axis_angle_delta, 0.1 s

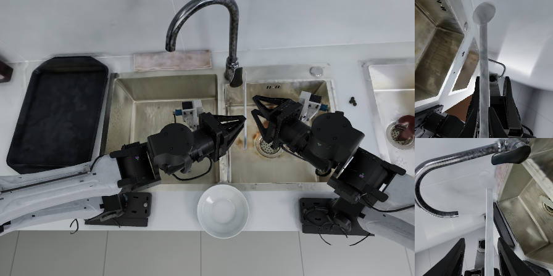R 224 -74 216, 70 66 -28, -36 -2 -93, 42. L 185 -34 219, 54 -80 -27, 37 -6 93, 14. Camera 0 1 710, 29 7 -96, 3 -100 -6

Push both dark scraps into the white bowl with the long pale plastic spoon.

right position: 0.0 0.0 0.0; rotation: 0.21 -0.06 0.97 0.1; gripper: 4.1
left position: 0.3 -0.3 1.9; rotation: -0.86 -0.23 0.45 3.3; gripper: 0.0
